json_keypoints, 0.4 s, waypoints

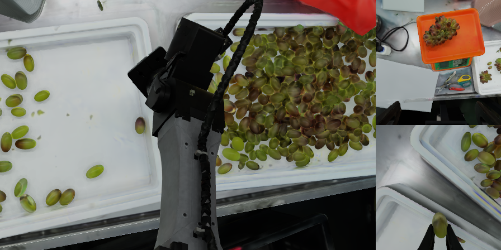R 412 -412 86, 16 -27 -95, -77 -63 5, 17. L 275 254 385, 47 -1 -88, 0 -100 2, 93. Camera 377 -51 1054, -4 -38 -92, -4 -92 39
{"right": {"points": [392.5, -379.5, 199.6, 426.5, -400.5, 84.9, 397.8, -423.8, 86.7]}, "left": {"points": [218.9, 255.4, 491.2, 275.4, 197.1, 386.2, 275.2, 310.3, 384.3]}}

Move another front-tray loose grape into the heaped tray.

{"right": {"points": [362.2, -527.3, 211.3, 387.2, -529.5, 92.5, 356.8, -551.4, 92.4]}, "left": {"points": [218.9, 255.3, 491.1, 275.3, 196.9, 386.2, 275.1, 310.1, 384.3]}}
